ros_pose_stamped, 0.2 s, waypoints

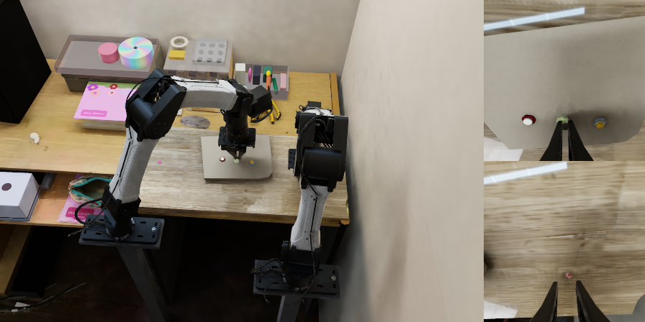R 297 -192 29, 0 -1 -100, 20 -98 0, 23. L 314 10 38, 0 0 -100, 21 -98 0, 9. Camera -445 -221 1056, 58 17 -80, 28 -96 0
right_pose: {position: {x: 0.2972, y: -0.1924, z: 0.0287}, orientation: {x: 0.995, y: 0.102, z: -0.002, w: 0.002}}
right_gripper: {position: 0.0229}
left_pose: {position: {x: 0.3138, y: 0.0099, z: 0.0383}, orientation: {x: 0.994, y: 0.106, z: 0.001, w: 0.002}}
left_gripper: {position: 0.0086}

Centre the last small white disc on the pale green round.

right_pose: {position: {x: 0.2972, y: -0.1924, z: 0.0287}, orientation: {x: 0.995, y: 0.102, z: -0.001, w: 0.002}}
right_gripper: {position: 0.0240}
left_pose: {position: {x: 0.3098, y: 0.0129, z: 0.0330}, orientation: {x: 0.994, y: 0.107, z: -0.002, w: -0.001}}
left_gripper: {position: 0.0014}
